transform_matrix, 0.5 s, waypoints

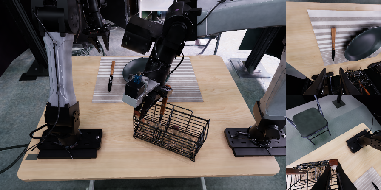R -17 83 180, -52 35 -78, 51 86 5, 15. L 358 235 126, -24 -17 -96, 0 -98 18, 34. Camera -284 80 552, 67 -1 -75, -1 -100 1
right matrix: -0.681 0.513 -0.523 -0.017 0.373 0.857 0.354 0.083 0.630 0.046 -0.776 0.180; gripper: 0.015
left matrix: 0.971 -0.002 -0.237 0.358 -0.044 -0.984 -0.171 0.235 -0.233 0.177 -0.956 0.126; gripper: 0.034

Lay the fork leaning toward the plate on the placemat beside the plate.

right matrix: -0.610 0.632 -0.479 -0.015 0.510 0.775 0.373 0.081 0.607 -0.017 -0.795 0.233; gripper: 0.012
left matrix: 0.973 -0.005 -0.231 0.359 -0.044 -0.985 -0.166 0.235 -0.226 0.172 -0.959 0.125
